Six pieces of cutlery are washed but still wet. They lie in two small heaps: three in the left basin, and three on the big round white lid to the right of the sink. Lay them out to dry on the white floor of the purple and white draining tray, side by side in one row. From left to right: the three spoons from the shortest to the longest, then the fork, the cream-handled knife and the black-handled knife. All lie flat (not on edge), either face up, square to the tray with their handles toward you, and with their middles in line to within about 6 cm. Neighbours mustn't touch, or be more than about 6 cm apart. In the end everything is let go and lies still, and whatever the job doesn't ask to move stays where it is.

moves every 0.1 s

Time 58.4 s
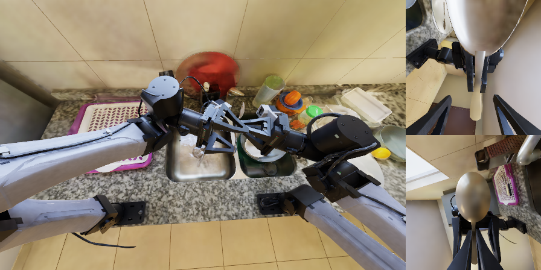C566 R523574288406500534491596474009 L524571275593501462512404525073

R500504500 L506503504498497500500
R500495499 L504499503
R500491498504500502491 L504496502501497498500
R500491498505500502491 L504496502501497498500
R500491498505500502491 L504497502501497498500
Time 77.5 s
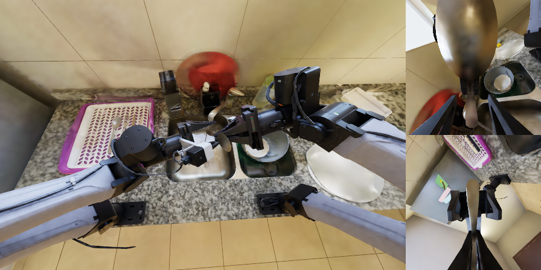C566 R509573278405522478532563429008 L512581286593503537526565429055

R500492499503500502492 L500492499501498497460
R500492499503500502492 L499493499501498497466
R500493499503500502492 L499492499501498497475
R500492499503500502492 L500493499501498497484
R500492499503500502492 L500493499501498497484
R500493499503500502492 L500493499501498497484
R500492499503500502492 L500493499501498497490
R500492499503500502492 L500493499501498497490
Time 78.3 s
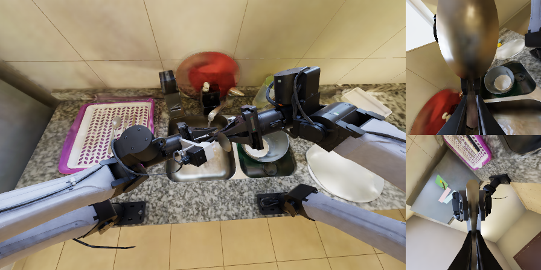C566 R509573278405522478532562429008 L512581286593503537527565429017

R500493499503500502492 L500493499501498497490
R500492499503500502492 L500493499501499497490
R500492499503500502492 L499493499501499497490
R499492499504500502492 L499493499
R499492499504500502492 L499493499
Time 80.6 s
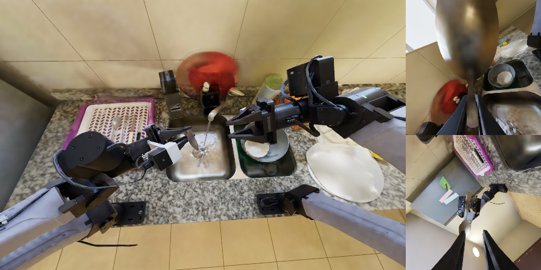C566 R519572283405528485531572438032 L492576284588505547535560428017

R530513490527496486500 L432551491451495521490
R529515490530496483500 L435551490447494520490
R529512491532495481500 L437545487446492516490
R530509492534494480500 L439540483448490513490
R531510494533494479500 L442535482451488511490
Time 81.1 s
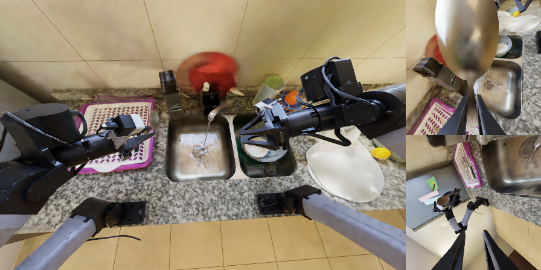C566 R528577280413549495548582469032 L462589290569549553547524415017

R532511494532493477500 L444535483452486509490
R533511495530491476500 L444529484456484508490
R534510496530490475500 L443523487459481507490
R536509497528489474500 L441520491463477508490
R537509496528488473500 L439517494465475509490
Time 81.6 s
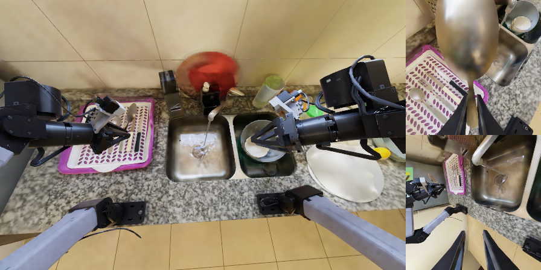C566 R538581279428569509569572505032 L436601292546581537572491431017

R539507496526487472500 L437518496467472510490
R540507496525487471500 L434517498468468510490
R542507496523486470500 L431518499469465510490
R543506496522485469500 L429517500470463511490
R543505496520485469500 L427519501472462511490
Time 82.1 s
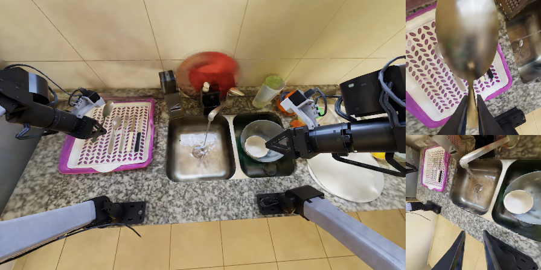C566 R551584279449583523584541535032 L408609298518596521595489470017

R542504496519485469500 L427520500474461512490
R538503497515486472500 L437524497478466510490
R535502497513488474500 L447528494481471509490
R530501498509490478500 L468528492487481505490
R526500497507492482500 L482526493492488502490
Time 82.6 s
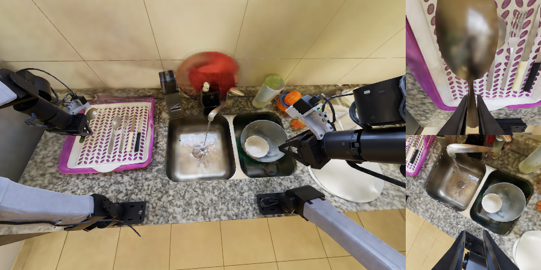C566 R561585279469589532584510553032 L387621301500600503600500506017

R519499497504495487500 L492515494496493500490
R514499497502497491500 L498510491496495498490
R510498497501499494500 L501508489495496496490
R508498497501500495500 L502507488494497496490
R508498497500500496500 L503507487494498495490
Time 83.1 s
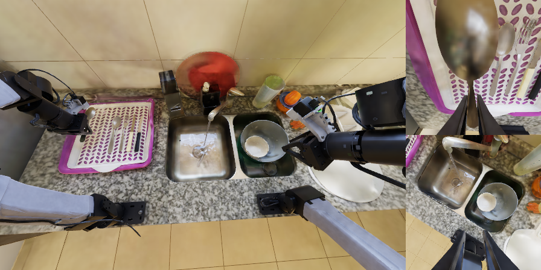C566 R563586279474590534583503556032 L385622302497600504600503509017

R507498496500500496500 L503507486494498495490
R507498496500500497500 L503507487494498495490
R507498496500500497500 L503507486494498495490
R507498496500500497500 L504507486494498495490
R506498496500501497500 L504507486494498495490
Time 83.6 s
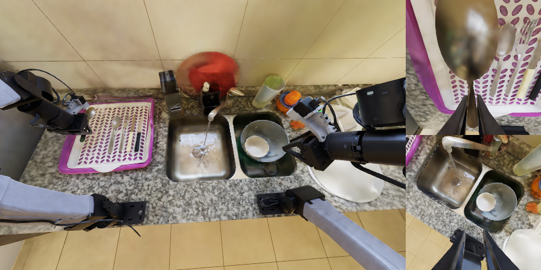C566 R564586279474590534582503557032 L385622302497600505600503509017

R506498496500501497500 L504507486493498495490
R506498496500501497500 L503507486494498495490
R506498497500501497500 L503507486494498495490
R506498497500501497500 L503507487494498495490
R506498497499501497500 L504507486494498495490
R506498497499501497500 L504507486493498495490
R506498497500501497500 L504516485493499493490
R506498496500501497500 L505526484492501492490
R506498497500501497500 L505532484492502491490
R506498497499501497500 L505534484492503491490
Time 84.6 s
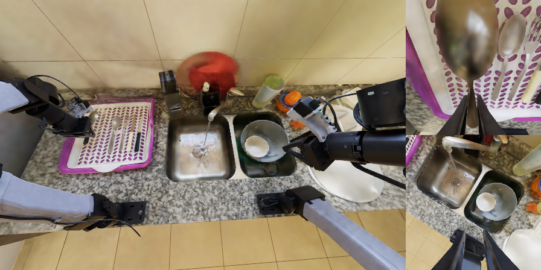C566 R564586279474590534582502557032 L385628301498600502600502508017

R506498497499501497500 L505529487494502492490
R506498497 L505525489495502493490
R506498496 L505521490496501493490
R506497496 L505520490496501494490
R505497497 L506517490496501493490
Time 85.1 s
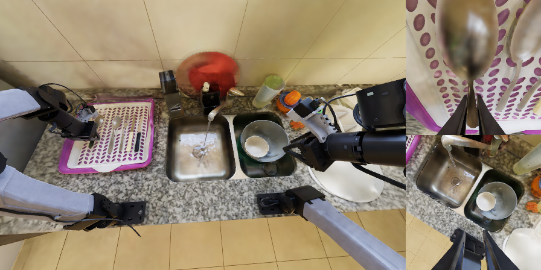C566 R564586279474591533582502557032 L385635301499600501600501507017

R505497498 L506516489496501493490
R504497499 L506512489496500493490
R504497499 L507509487495500493490
R504497499 L507508487495500493490
R504496499 L507507486495500493490
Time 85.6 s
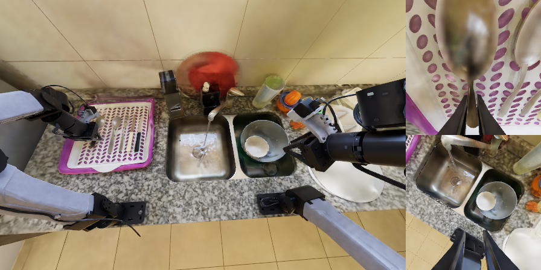C566 R564586278475591533582502557032 L385637301498600502600502507017

R503496498 L508507486495500493490
R504496498 L508507486494500492490
R504497498 L508507486495500492490
R504497499 L508506486495500493490
R503497499 L508506486495500493490
R503497499 L508506486494500493490
R504497499 L507506486495500493490
R504497499 L507506487495500493490
R504497499 L507506487495500493490
R503497499 L508506486494500492514
R503497499 L508506486494500492513
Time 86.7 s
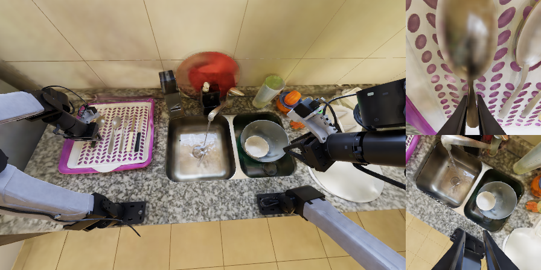C566 R564586278475591533582502557032 L385637301498600502600502507023

R503497499 L508505486494500492511
R504497499 L508506486494500493500
R504497499 L508506486494500492500
R504497499 L508506486494500492500
R503497499 L508494486494500493500
R503497499 L508482486494500493500
R503497499 L521465483494502493500
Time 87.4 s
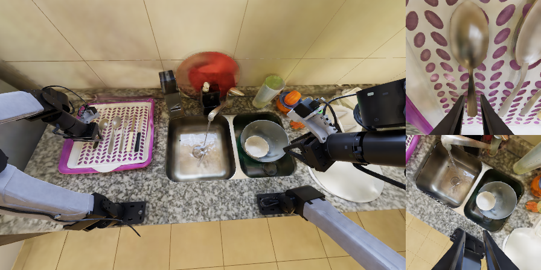C566 R564586278475591533582502556032 L385636301499600501600501507028

R504497499 L533450481494503494500
R504497499 L554445474494505496500
R503497499 L571448469493506497500
R502497499 L581461461490506497500
R502497499 L583476450487504497500
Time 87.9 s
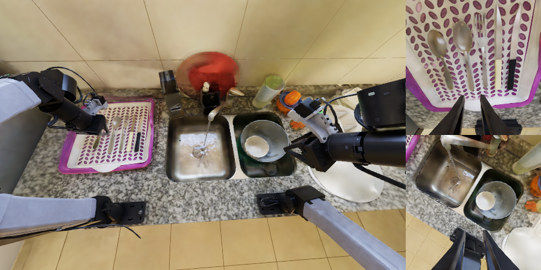C566 R564586278475591534583502556032 L407618300497600505600503493028

R503497499 L581489445485502497500
R503498499 L577493445485502499500
R503498499 L574498447486501500500
R502498499 L571502449487500501500
R502498499 L567509451488499502500
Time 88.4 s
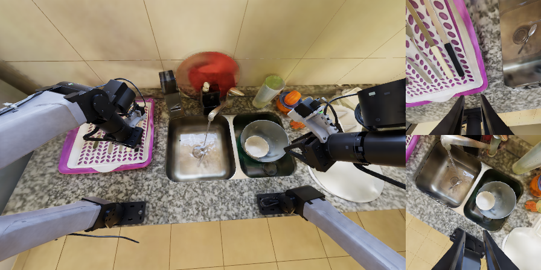C566 R564585278475591534583502556032 L439617289498600499598502479028

R502498499 L565513453489499502500
R502498499 L562521459491499502505
R502498499 L562530466491499502505
R502498499 L561541474492499502500
R502498499 L560546480494499501500
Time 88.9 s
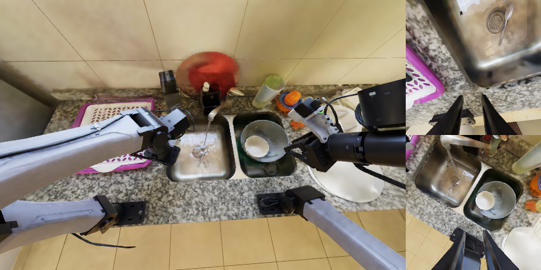C566 R564585278476591534583502556032 L468626276495600496594504467033

R502498499 L558550492496499499500
R502498499 L557552502498500497500
R502498499 L556554516500500496500
R501498500 L555554525501501495500
R501498500 L547549531502501495500
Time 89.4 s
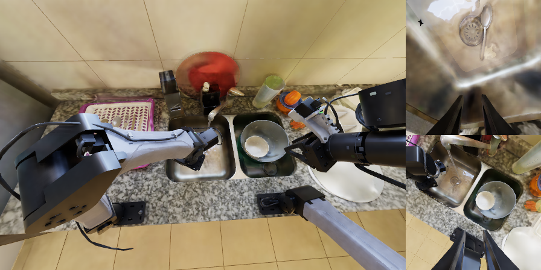C566 R564585278476591533583502556032 L490649278495600497593504463033

R501499500 L538544534502501495500
R502498499 L526532528501501497500
R502499500 L517524524500502498500
R502499500 L506514515
L497509509497501502500
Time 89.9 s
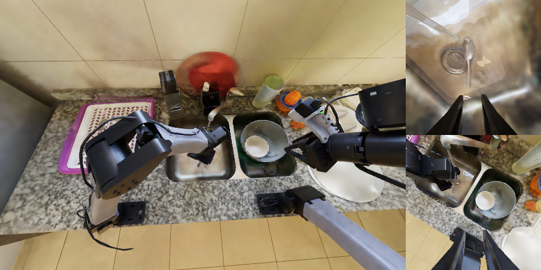C566 R565585278476591534583501556032 L503662288503600503592499461033

L492506503496501504500
R501499499 L491505501496501504500
R501499499 L490506500495501504500
R501499500 L489506499495501505500
L489506499495501505500
L489506499495500505500
L489506499495500505500
L488506498495500505500
L488506498495500505500
L488506498495500505500
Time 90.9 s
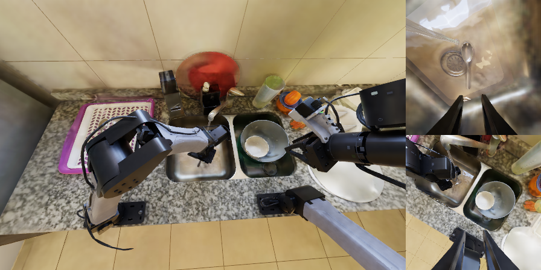C566 R565585278476591534583501556032 L504662289504600503592498461033

L488506498495500505500
L488506498495500505500
L488505498495500505500
L490503496496501504500
L493501495497501503500
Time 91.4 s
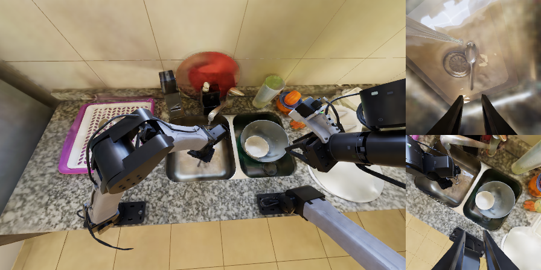C566 R565585278476591534583501557032 L503663290501600502592499461033

L495500494497501502500
L495500494497501502500
L492509493498501502512
L490518493499501502512
L488526492500501502506
